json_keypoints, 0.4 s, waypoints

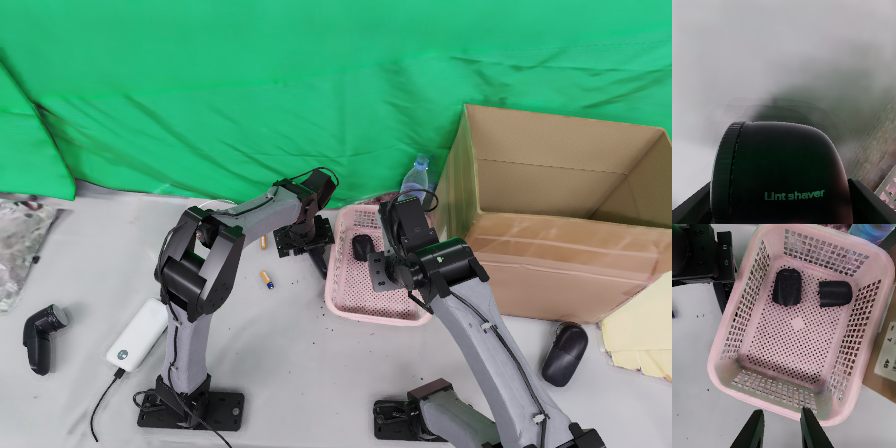R 231 -139 218, 44 11 -89, 25 -97 1, 27. L 372 35 38, 15 -2 -99, 31 -95 7, 85. Camera -109 -40 877, 55 0 -84, 4 -100 2
{"right": {"points": [177.8, -152.4, 324.4, 225.3, -116.6, 217.6, 237.0, -162.1, 217.9]}, "left": {"points": [354.0, 38.4, 156.6, 388.3, -14.4, 41.7, 356.0, 85.4, 34.3]}}

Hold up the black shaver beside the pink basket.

{"right": {"points": [177.7, -151.5, 324.2, 225.3, -116.4, 217.3, 236.7, -160.8, 217.6]}, "left": {"points": [359.3, 37.2, 148.6, 396.6, -15.1, 34.4, 364.3, 84.4, 26.5]}}
